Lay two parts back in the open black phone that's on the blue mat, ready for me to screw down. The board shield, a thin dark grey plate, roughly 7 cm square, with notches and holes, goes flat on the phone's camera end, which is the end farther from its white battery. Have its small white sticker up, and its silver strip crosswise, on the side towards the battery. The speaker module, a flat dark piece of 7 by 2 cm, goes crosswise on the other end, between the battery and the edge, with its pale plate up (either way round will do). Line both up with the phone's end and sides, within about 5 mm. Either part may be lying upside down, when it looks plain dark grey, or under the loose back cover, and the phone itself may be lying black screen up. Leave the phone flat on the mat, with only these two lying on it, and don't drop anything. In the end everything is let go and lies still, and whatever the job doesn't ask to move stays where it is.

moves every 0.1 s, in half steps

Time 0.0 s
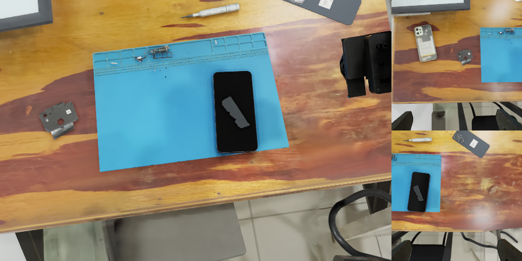C570 R556633318495589545599500512092 L421632301495588548600501510092

L516508505498502496460
L533518509495502493460
L570540520487504485468
L598556531482502480486
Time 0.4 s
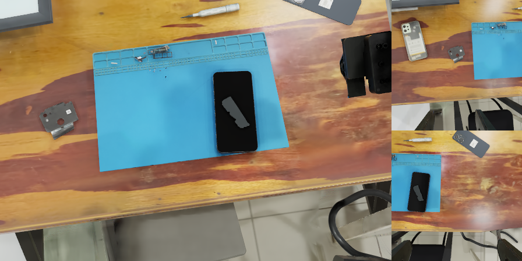C570 R556633318495589545599500512092 L429636302502590543600496504043

L617570539476498478493
L623572541472492479500
L625574541469486483500
L627574544471480487500
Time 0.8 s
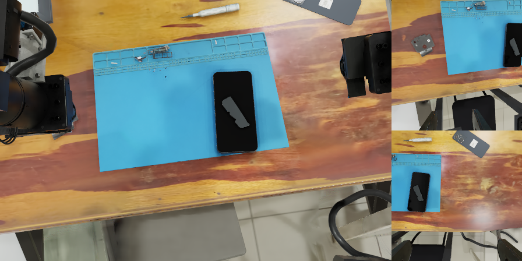C570 R556633318495589545599500512092 L452649308512596526599487501039

L627574544472476494500
L627572544474472496500
L626564550482466498500
L627556558488464501500
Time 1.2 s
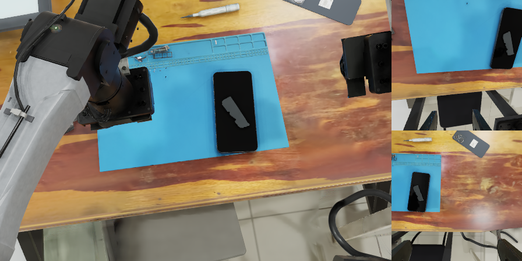C570 R556633318495589545599500512092 L474664313511599509599488511039

L629554558494460501500
L631556558496458502500
L630558556500456500500
L631560558504454498500
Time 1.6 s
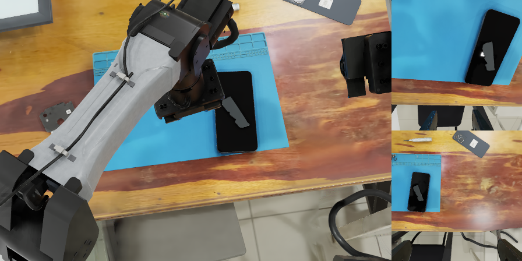C570 R556633318495589545599500512092 L494675320508600504597491524039

L624562555506454497500
L618566553506454497500
L585572538502462502500
L558578527497470506500
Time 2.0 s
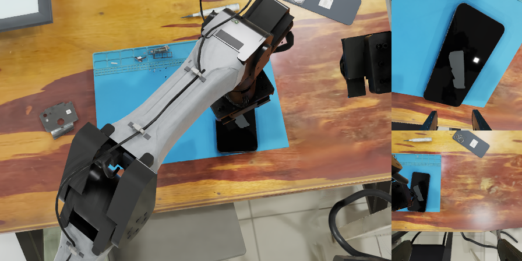C570 R556633318495589545599500512092 L515690325506600504590492542039

L526562518497478506500
L513544515499486506500
L507516517504492502500
L508502519506496501500
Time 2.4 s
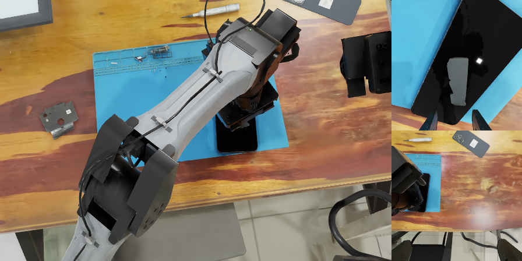C570 R556633318495589545599500512092 L516698325503600500588498548039

L509494517508498499500
L509494517508498499500
L507496515506498501500
L505496512506498501500
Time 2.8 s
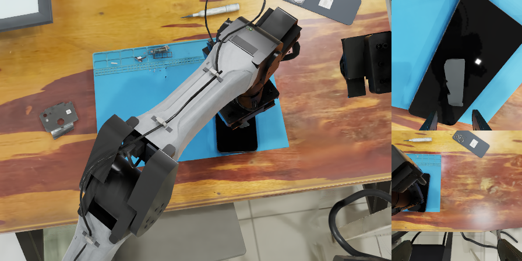C570 R556633318495589545599500512092 L517698326503600502587496548039

L505498510
L503500506
L504500504
L504500502
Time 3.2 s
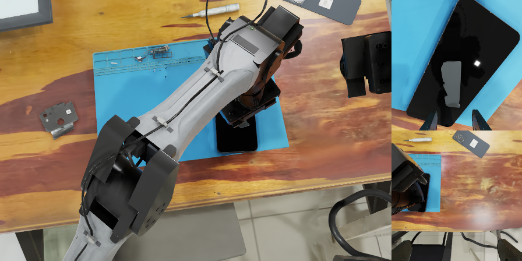C570 R556633318495589545599500512092 L517698327503600503587496549039

hold
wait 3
L498514504496498502500
L495530506493498505500
L492538499491498507500
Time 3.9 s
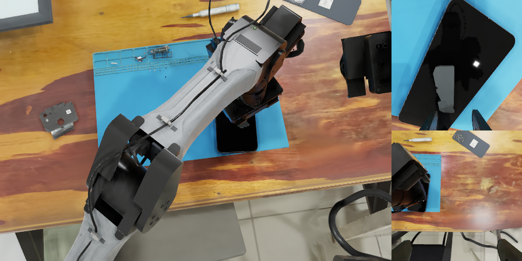C570 R556633318495589545599500512092 L518700329502600503587496549039

L488536495489498507500
L487522493491498505500
L490512495496498504500
L490506495
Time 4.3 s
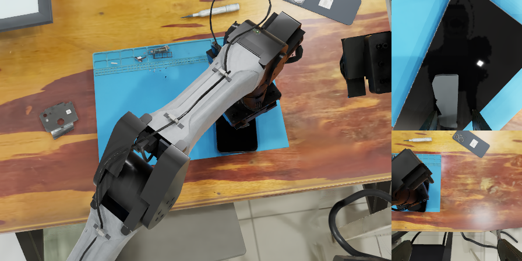C570 R556633318495589545599500512092 L518704328500600500587500549039

L488508495496498504500
L487510493494498503500
L487512493494498503500
L489512493494498503500
L489512493494498503500
L491512493496498504500
L491512493496498504500
L489512493494498503500
L489512493494500503500
L493512493
L493512493
L495510493
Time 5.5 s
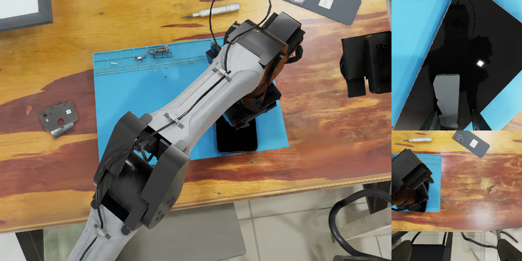C570 R556633318495589545599500512092 L518704328500600500587500550039

L495510493
L494510495
L494510495
L494510495
L494510495
L494510495
L494510495
L494510495
L494510495
L496506496
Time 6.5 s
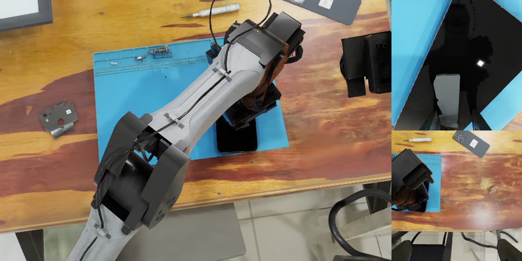C570 R556633318495589545599500512092 L518704328500600500587500550039

L496502496498500500500
L496502498498500500470
L496504498498500500470
L496504498500500500487
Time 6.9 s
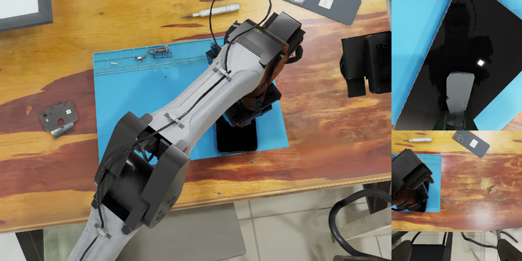C570 R556633318495589545599500512092 L518704328500600499587501550020

L496504498500500502491
L494504497500500502491
L496504498500500502491
L496504498
L496504498
L496504498
L496504498
R488502499509504509460 L496494500502500500490
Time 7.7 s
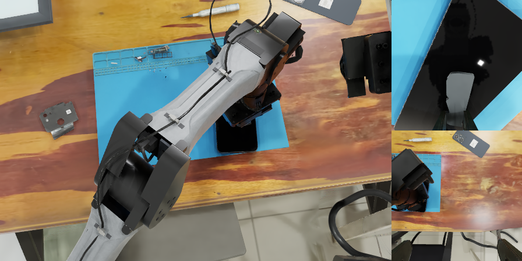C570 R556634318495589545599500512082 L518704328500600499587501550020

R476502498516506518460 L498486500
R446502493534510543477 L500458504507500495490
R417494486550510567500 L501432508513498489490
R392496474550504587500 L492400499514494473490
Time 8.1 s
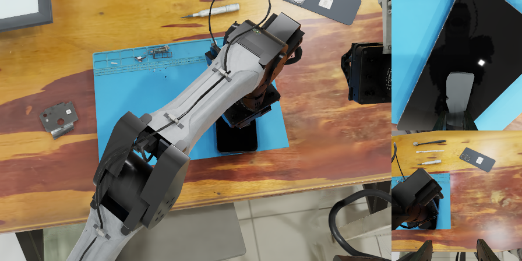C570 R552636320486579560599511508049 L517704327499600499587501550020

R376498469545494600500 L486368497518490457490
R368506470529478605500 L471340489522484432490
R367512466515464606500 L463322483528480412490
R367512462497450600500 L453322464531484402490
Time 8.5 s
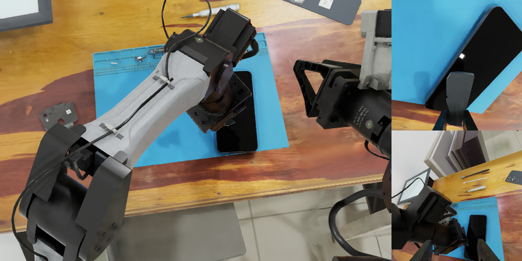C570 R532637319449538577579555525049 L508692324527596508578473557020

R367514456486438593500 L452332452533488401490
R370512454470426584500 L453344440537498401490
R374516450457418572500 L455348438545504404490
R378520449446410559500 L454346436554512411490
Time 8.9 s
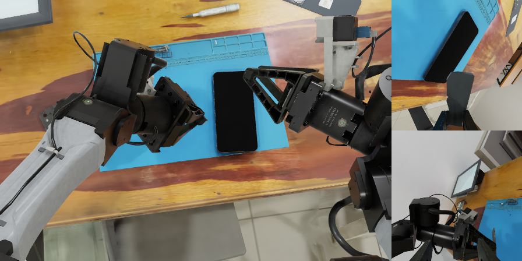C570 R512638317415512552538582543049 L496676317566569529550430552020

R382524445440404547500 L452346429562516417490
R393516444441406531500 L449348425571524428490
R403514445442408519500 L447354421574528438490
R428492455461426511500 L453362419578536455490
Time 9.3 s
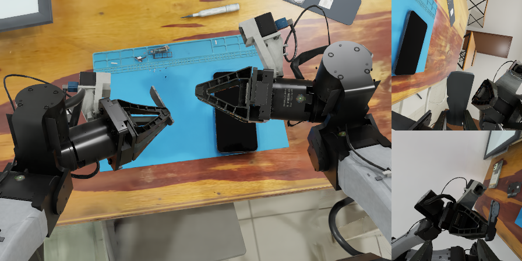C570 R495644312400504507506596528049 L484659311585527545521404519020

R449474465475444506500 L457372416579540467490
R474472474490466503500 L489394425568552478490
R487472483500480504500 L514416431553562489490
R495476490504488502500 L533446445533562495490
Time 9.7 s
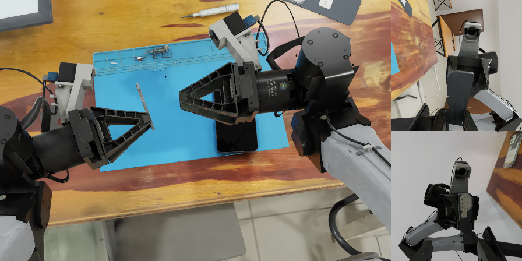C570 R491643309400502490500598519049 L481649305595504531509401486020

R497480494504492502500 L534452461524552496490
R496480496504494502500 L525444472524536498490
R496480498506494503500 L518444474522524500490
R496484498504496500500 L512444477524516500490
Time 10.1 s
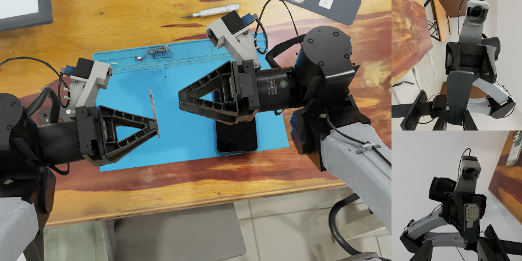C570 R491642309401501488499598519049 L483649303598502518504401486019

R498490498 L512446481528512501490
R498496498 L509446485528508501490
R500496498 L509446487528508501490
R500496498 L507452487524506500490
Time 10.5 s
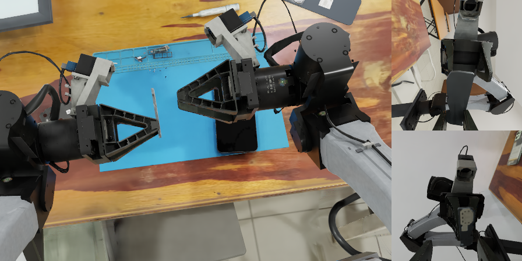C570 R490641309401501487499598519049 L483646302599501515504402480019

R500496500 L505466488518504500490
L503484494508502499490
R500496500 L500496498
hold
